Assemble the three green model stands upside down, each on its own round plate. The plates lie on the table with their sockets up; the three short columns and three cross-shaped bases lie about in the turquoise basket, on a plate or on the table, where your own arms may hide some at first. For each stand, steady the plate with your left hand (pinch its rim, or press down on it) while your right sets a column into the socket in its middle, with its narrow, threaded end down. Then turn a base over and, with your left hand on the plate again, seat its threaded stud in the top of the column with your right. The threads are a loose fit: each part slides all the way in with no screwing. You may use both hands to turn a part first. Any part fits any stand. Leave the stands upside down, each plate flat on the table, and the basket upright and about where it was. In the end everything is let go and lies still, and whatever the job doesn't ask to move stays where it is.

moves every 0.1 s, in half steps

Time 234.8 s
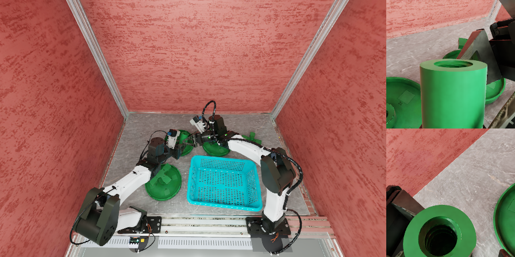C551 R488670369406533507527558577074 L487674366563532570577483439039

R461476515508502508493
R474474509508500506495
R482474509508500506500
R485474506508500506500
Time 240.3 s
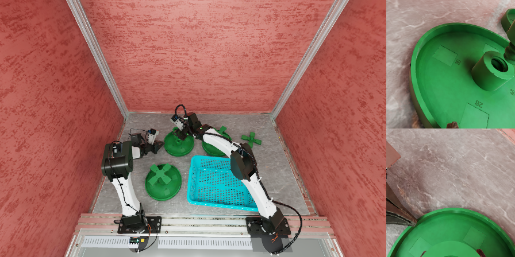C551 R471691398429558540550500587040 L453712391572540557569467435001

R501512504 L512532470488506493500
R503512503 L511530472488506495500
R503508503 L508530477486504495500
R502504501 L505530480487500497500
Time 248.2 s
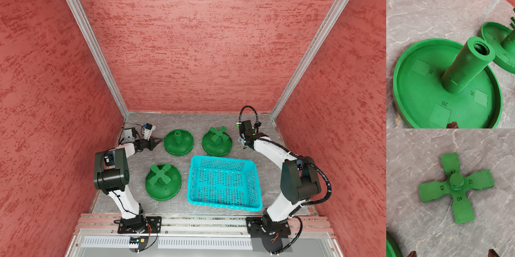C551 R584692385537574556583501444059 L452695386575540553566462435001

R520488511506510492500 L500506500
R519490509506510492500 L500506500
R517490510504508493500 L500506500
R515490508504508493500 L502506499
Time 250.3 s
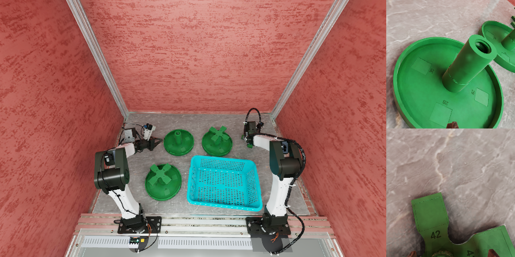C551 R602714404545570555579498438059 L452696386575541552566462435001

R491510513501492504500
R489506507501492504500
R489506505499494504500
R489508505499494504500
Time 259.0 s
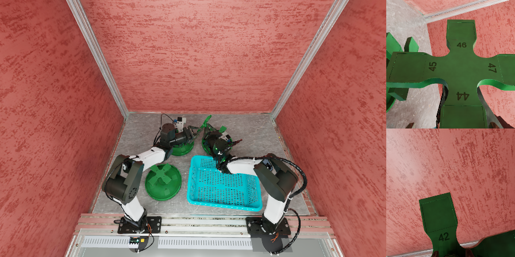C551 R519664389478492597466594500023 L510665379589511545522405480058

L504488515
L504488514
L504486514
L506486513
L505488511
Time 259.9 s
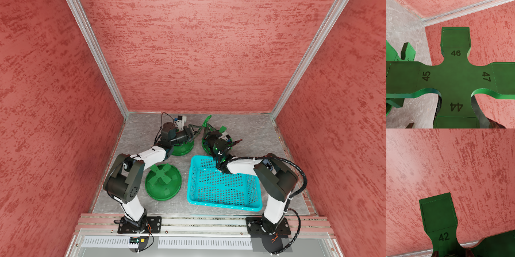C551 R519664389478492597466594500023 L511664380588510546522405479058

hold
hold
L500498500500500500460
L500500500498500501460
L500500500498500501460
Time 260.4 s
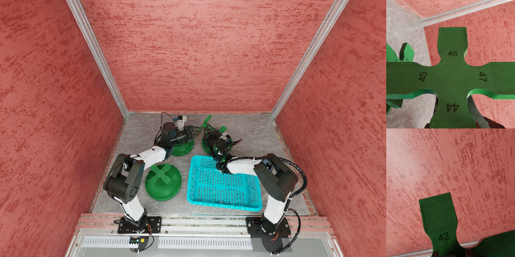C551 R519664389478493597467594500023 L511663380588509546521405478032

L498502501498500501468
L500502500498500501468
L500502500498500501468
R500498500501500502527
R500498500501500502527
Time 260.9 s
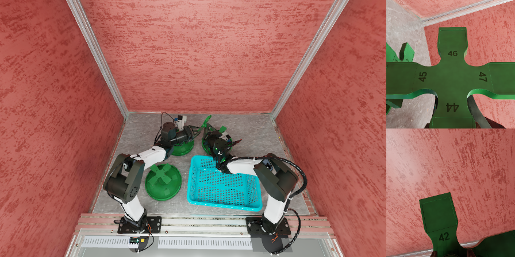C551 R519664389478492597467594500037 L511663380588510546521405479032

R500498500501500502524
hold
hold
hold
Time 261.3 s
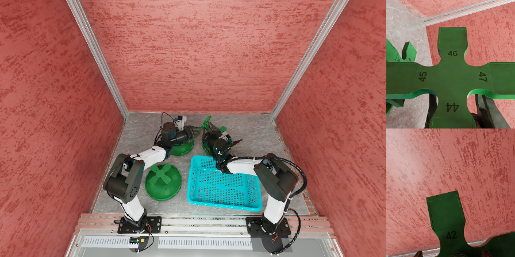C551 R519664389478492597466594500049 L511664380588511546522405480032

R505500495500502500500
R507498488502504499500
R507510448501498489500
R503528412499492480500 L500498500
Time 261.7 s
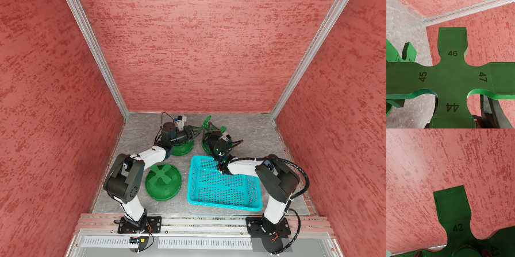C551 R519663385476491597466594501049 L511664380588510546522405480032

R492536405499476452500 L492504500506500507490
R483526424505464434500 L485512500512500513490
R478520450511456418500 L470522496522502527490
R473532462512452409500 L456528489529502538490
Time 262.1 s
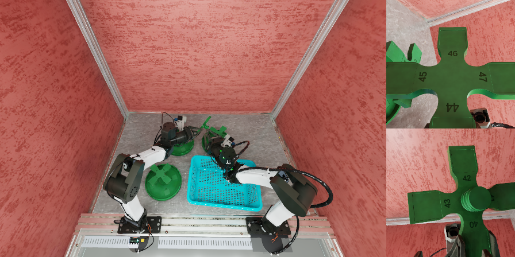C551 R517660373459493591489599503049 L509666381587514547528407475032

R472550473512450401538 L434530487537502550490
R470564473511450397538 L424522481543502557490
R468564475515450396520 L419522479546506560490
R467552478521448401500 L422530480546508562490
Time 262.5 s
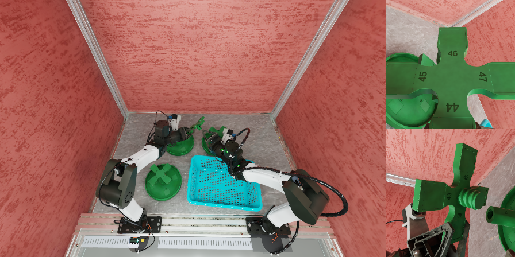C551 R514662371439508579530594514086 L498667381582525552549423458032

R472542481524446404500 L423538484543508565490
R478540481526446406500 L425538485541510567490
R485536481528448405500 L430528488540510562490
R489534482528448407500 L434514495538512556490
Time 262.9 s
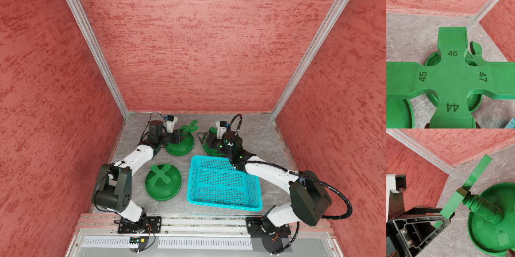C551 R511662370429522567556575535086 L489673381575537555565446447032

R494532487530450407500 L448500500533510545490
R500532494530454407500 L459490501528508536490
R498538501529460403500 L476486496521506523490
R494548508528464399500 L483484492514506515490
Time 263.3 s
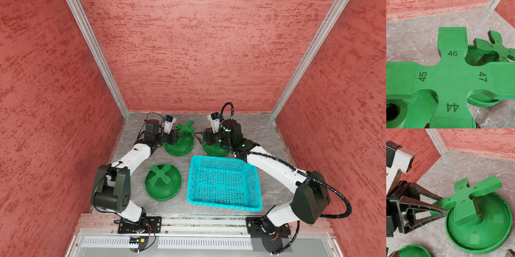C551 R508654371428538558569535563086 L482675383569544557572467439032

R489550511524468404500 L490482492510504508490
R486546508522472413500 L492478492507502504490
R488542503513480434500 L493478491507502502490
R494540502508486452500 L496478493507502502490
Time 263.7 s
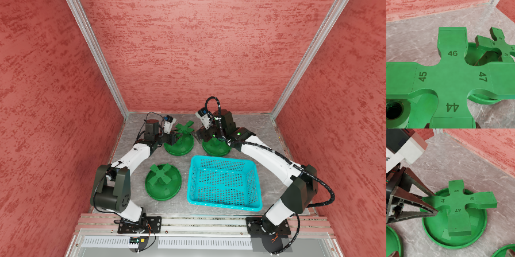C551 R504651373434551556566504575086 L481675383569544557572469438032

R503548503501494466500 L496478493507502502490
R505550505496498476500 L496478493506502500490
R503550503493500481500 L496480495
R499544504494500485500 L497486497
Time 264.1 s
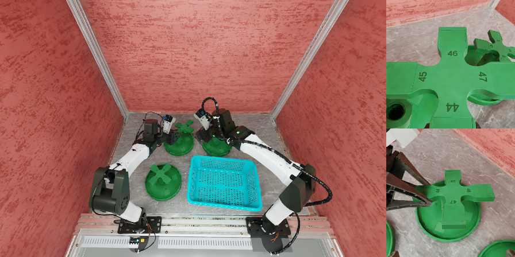C551 R505653372438555555564495577086 L481673382569543559572471437032

R497540505495502489500 L499496498
R497538505495502489500 L501502498
R497534503495500491500 L503502497
R501524502496500495500 L503502497
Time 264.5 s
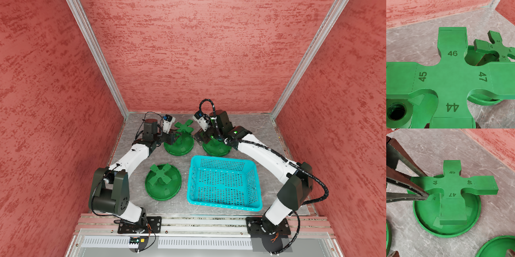C551 R504657373440559554564494577086 L481672382569543559572472437032

R501508502
hold
hold
hold
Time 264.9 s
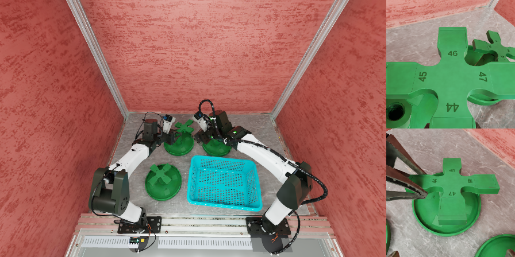C551 R504658373441560554564494577086 L481672382569543558572471436032

hold
R497500505
R492502508
R478514525
R461524540
R453532546
R452536544
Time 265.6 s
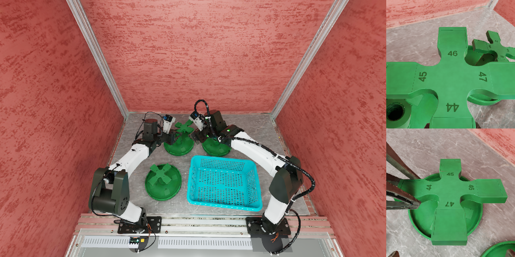C551 R500664378442562553564494577086 L481672382569543558571471436032

R458526534
R463514531504502505500
R470502525504502505472
R475498521504502505472
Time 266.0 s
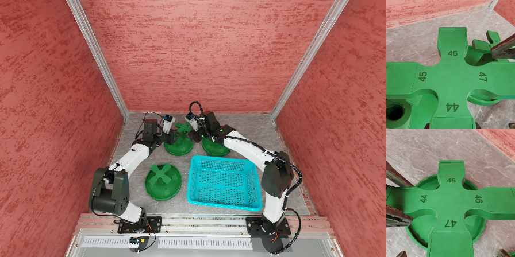C551 R495669382442562553563494577067 L481672382569543558571471436032

R483496515504502505485
R488496509
R491494505
R491494505
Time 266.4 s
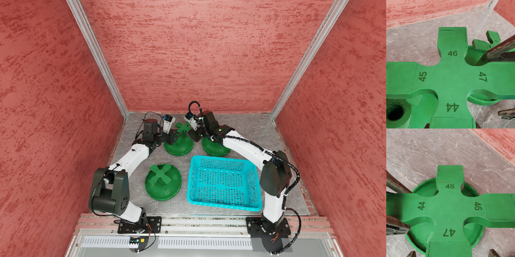C551 R494669383442561554564493577059 L481672382569543558571471436032

R492496502
R493498504
R495498504
hold
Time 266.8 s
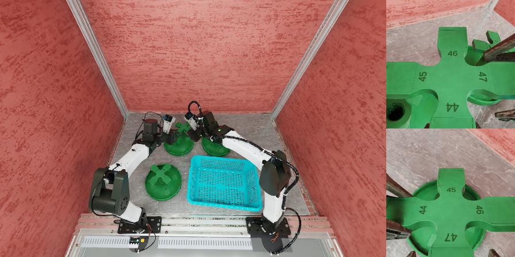C551 R493669383441560554564494577059 L481672382569543558571471436032

hold
hold
hold
hold
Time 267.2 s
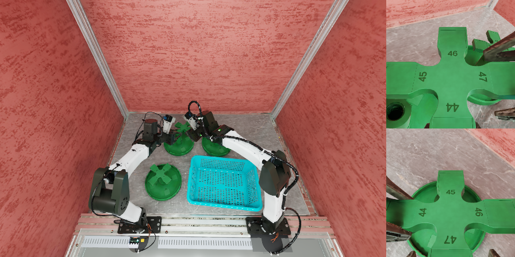C551 R493669384441560554564494576059 L481672382569543558571471436032

hold
hold
R502500499500500500460
R502500499500500500460
R502500499500500500460
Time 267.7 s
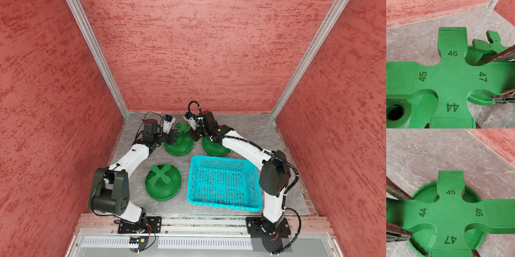C551 R493669384441560554564494576032 L481672382569543558571471436032

R502500499500500500469
R502500499500500500469
R502500499500500500469
L500500500500500500527
L498500501500500500527
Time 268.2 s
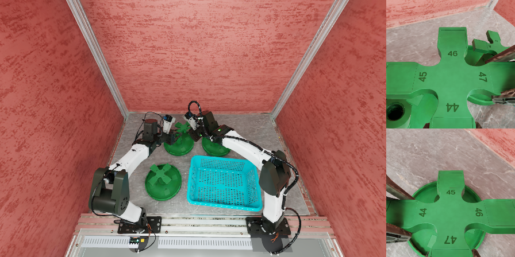C551 R493669384441560554564494576032 L481672382569543558571471436045

L498500501500500500524
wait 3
L497504490496502501500
L495506481492504502500
L474488451494510500500
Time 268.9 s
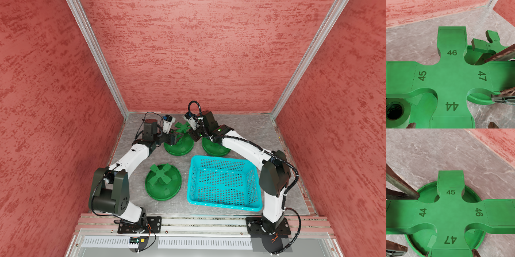C551 R493669384441560554564494576032 L480673381570543557571470436058

L454470423496516499500
R496506501495498497490 L414486453503514497500
R488512503491498496490 L393514494509510493500
R466514520485500498490 L401590533502510493500
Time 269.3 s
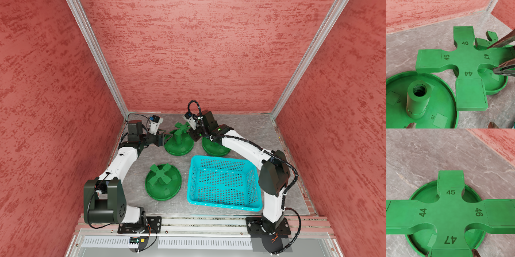C551 R492669384442561554564495576032 L464669378571539559570471435058

R441518535481500499490 L423642550496512495500
R434524541488498503490 L453664554495514495460
R438534532493496506490 L467656555498512494460
R463548508492496502490 L481620545503508495465
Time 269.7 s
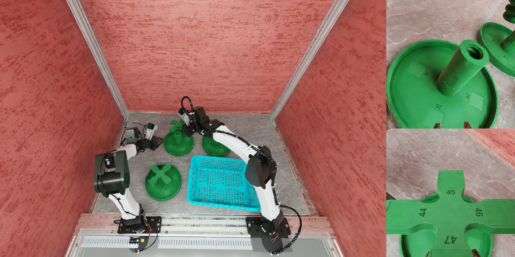C551 R484672392442562552565498576032 L454697386573542553568462437014

R477546500494496502490 L488594539506504498486
R485530498 L501560527508504500495
R486522495 L511544518508506500500
R488518495 L513534511506506498500
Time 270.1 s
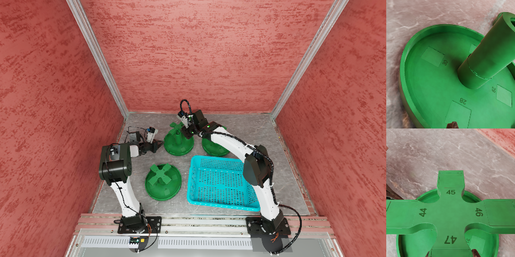C551 R483677392442563551565498576032 L453707389573542554568462437001

R486512495 L514532505
R487512497 L513530501
R486514495 L514530496
R486520495 L511532493
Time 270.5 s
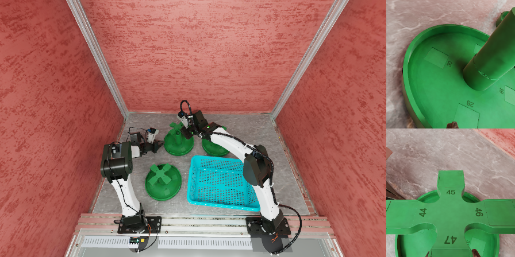C551 R483678392441562552565498576032 L453710391573540555568465435001

R486522495496496501490 L512536491495504497500
R486522495496496501490 L509540487493504498500
R486526495494496502490 L508542485493504496500
R486526495494496502490 L508534485493504496500
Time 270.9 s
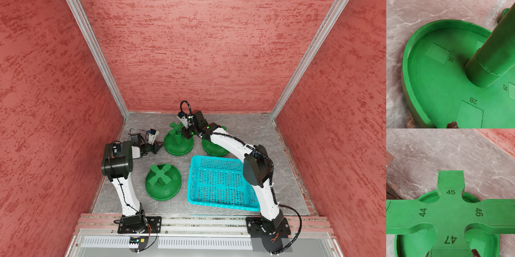C551 R483678393441562552565498576032 L454712391574539555567465435001

R488526493494496500490 L506530486493504498500
R488522493496496499490 L506530486491502498500
R490522492496496499490 L506530486489502499500
R488520493496496499490 L506530486489502499500
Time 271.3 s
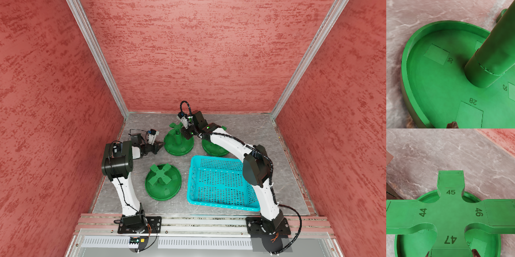C551 R483679393441562552565498576032 L454712391574539555567465434001

R490520494 L506530486489502499500
R490518494 L505530486489502499500
R493512496 L505530486489502499500
R497502497 L503530487487500499500
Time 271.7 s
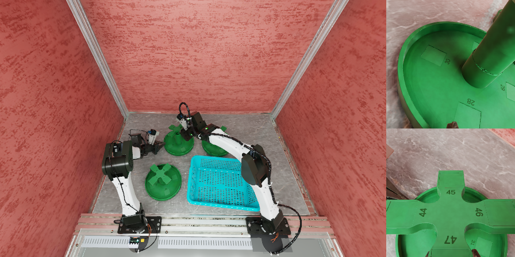C551 R482682392441564549564499577032 L454712391576537554565466432001

R500496500 L501528487487498499500
R500494500 L501530487485498500500
R501496502 L501530487485498500500
R501494502 L499530488486496502500
R501494502 L499530488486496502500
R501496502 L499530488486496502500
R501496502 L499530488486496502500
R501496502 L499528488486496502500
R501496502 L499528488486496502500
R501496502 L499528488486496502500
R501496502 L499528488486496502500
R500496500 L499528488486496502500
R501496502 L499528488486496502500
R501496502 L499528488486496502500
R501496502 L499528490486496502500
R501496502 L499528490486496502500
R506500498 L499528490486496502500
R512506497498500499490 L499528490486496502500
R514508496 L499528490486496502500
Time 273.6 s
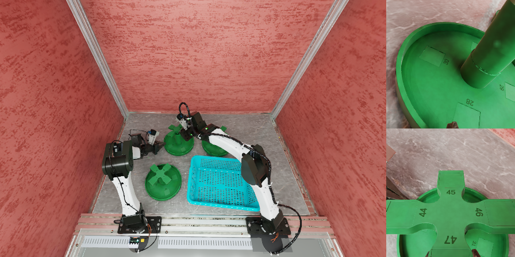C551 R481682392440563549564500577032 L454712391576536554565466432001

R514516492 L499528490486496502500
R513522488 L499528490486496502500
R510518491 L499528490486496502500
R512518491 L499528490486496502500
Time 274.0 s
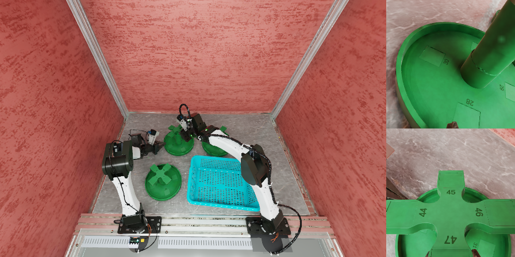C551 R481684392440562550563500577032 L454712391576536554565466432001

R513520488495500495490 L499528490486496502500
R513524488495500495490 L499528490486496502500
R513528488495500495490 L499528490486496502500
R513530488495500495490 L499528490486496502500
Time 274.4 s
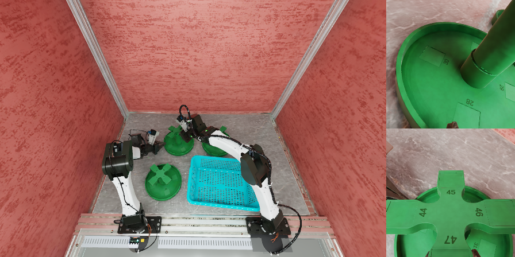C551 R481685392439562550563500577032 L454712391576536554565466432001

R510522491 L499528490486496502500
R511522493496500499490 L499528490486496502500
R509520493498500499490 L499528490486496502500
R505518496498500501490 L499528490486496502500
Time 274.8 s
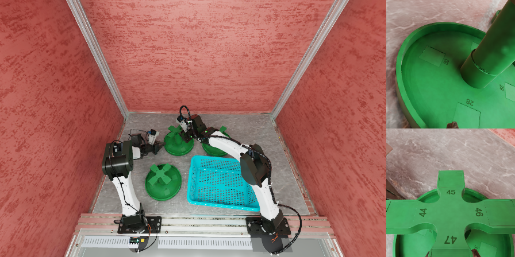C551 R481686392438561551563500577032 L454712391576536554565466432001

R507520496501500504490 L499528490486496502500
R507520496504500507490 L499528490486496502500
R511522493507500511490 L499528490486496502500
R514520490509502512490 L499528490486496502500
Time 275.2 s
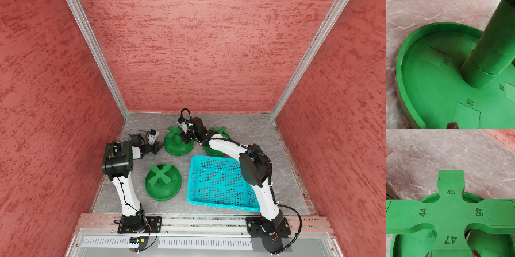C551 R480688393436556552563500578032 L454712391576536554565466432001

R516518489510502514490 L499528490486496502500
R516516489510500514490 L499528490486496502500
R516516491512500515490 L499528490486496502500
R516512491513500517490 L499528490486496502500
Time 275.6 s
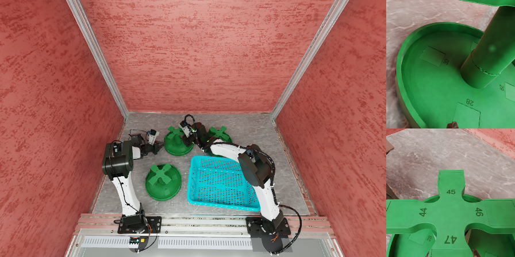C551 R481691391431545557563499577032 L454712391576536554565466432001

R514510492513500517490 L499528490486496502500
R512512492512500515490 L499528490486496502500
R512512492509500512490 L499528490486496502500
R511512495507500509490 L499528490486496502500
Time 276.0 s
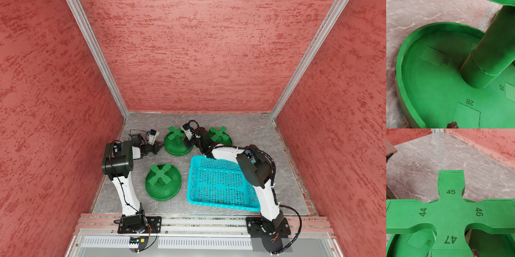C551 R482692391428536560564499577032 L454712391576536554565466432001

R510510497504500505490 L499528490486496502500
R508508498 L499528490486496502500
R508508500 L499528490486496502500
R510512497 L499528490486496502500
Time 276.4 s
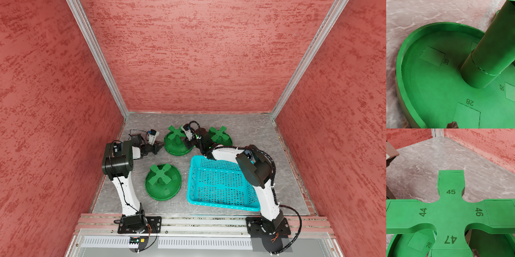C551 R482692391428534560564499577032 L454712391576536554565466432001

R510514497 L499528490486496502500
R508512498 L499528490486496502500
R506506500 L499528490486496502500
R504506499 L499528490486496502500
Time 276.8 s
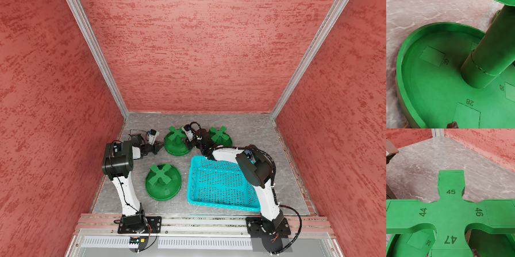C551 R482693390427533560563499577032 L454712391576536554565466432001

R504506499 L499528490486496502500
R504506499 L499528490486496502500
R502506499 L499528490486496502500
R502506499 L499528490486496502500
R502506499 L499528490486496502500
R502506499 L499528490486496502500
R502506499 L499528490486496502500
R502504499 L499528490486496502500
R502506499 L499528490486496502500
R502504499 L499528490486496502500
R502504499 L499528490486496502500
R502504499 L499528490486496502500
R502504499 L499528490486496502500
R502504499 L499528490486496502500
R502504499 L499528490486496502500
R502504499 L499528490486496502500
R502504499 L499528490486496502500
R502504499498500499529 L499528490486496502500
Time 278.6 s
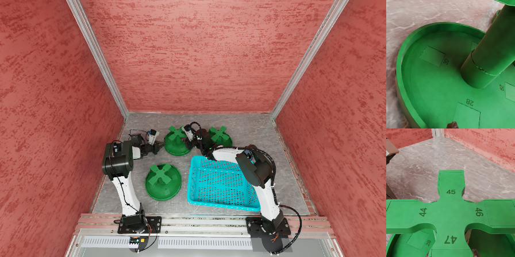C551 R482693390427533560563499577033 L454712391576536554565466432001

R502504499498500499529 L499528490486496502500
R502504499498500499526 L499528490486496502500
R497488503 L499528490486496502500
R495480505506500507500 L499528490486496502500
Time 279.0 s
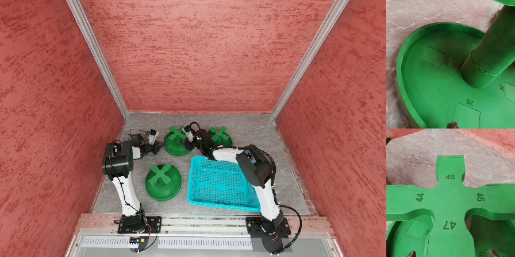C551 R484696390429538559564500577060 L454712391576536554565466432001

R495478505508500506500 L499528490486496502500
R494474502508500506500 L498508499499498502500
R494470500510500506500 L498490509509500502500
R504464491507498502500 L496480509511500501500
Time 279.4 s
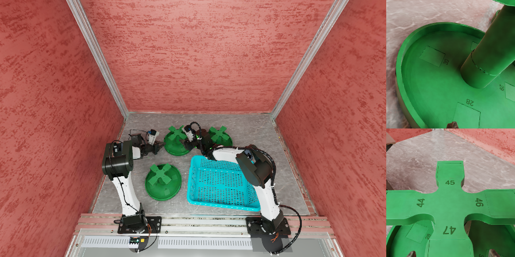C551 R483695390428536559564500577060 L454712391576536554565466432001

R514456484504498501500 L494470510513500503500
R530430467502498499500 L492454500509502502500
R544404457501496498500 L487438491505502503500
R561376442503494497500 L489396468506506507500
